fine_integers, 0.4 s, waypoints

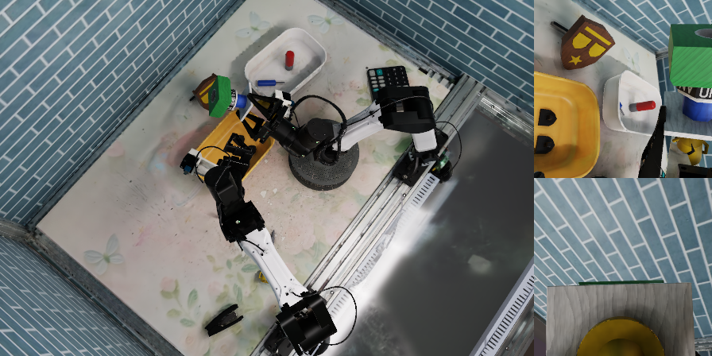R 426 -26 263, 96 12 26, 18 45 -88, 69. L 393 88 253, 63 -65 -43, -5 -58 81, 91. Camera 72 344 1417, 17 -21 -96, -79 -62 0
42577,-2645,26319,-8029,10925,-8583,6941,39251,8845,25303,20738,3213,7614,9100

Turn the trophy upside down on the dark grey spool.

42579,-2656,26316,-8025,10930,-8588,2806,40530,8157,30924,18683,2866,8575,9199
